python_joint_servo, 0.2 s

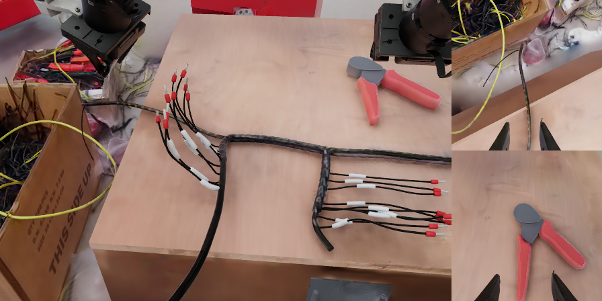R joints 12 106 67 -6 10 10, 487 -197 107, 72 -2 -70, -4 -100 -1, 48. L joints -14 118 94 -50 -18 -78, 457 208 98, 34 24 -91, 88 -42 22, 28. Camera -38 25 379, 74 3 -67, 4 -100 0
right.servo_j([0.203, 1.858, 1.164, -0.101, 0.175, 0.175])
right.gripper.move(0.048)
left.servo_j([-0.247, 2.056, 1.640, -0.868, -0.314, -1.370])
left.gripper.move(0.028)

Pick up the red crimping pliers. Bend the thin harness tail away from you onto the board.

right.servo_j([0.222, 1.944, 1.153, -0.010, 0.216, 0.207])
left.servo_j([-0.284, 2.139, 1.676, -0.835, -0.356, -1.508])
left.gripper.move(0.026)
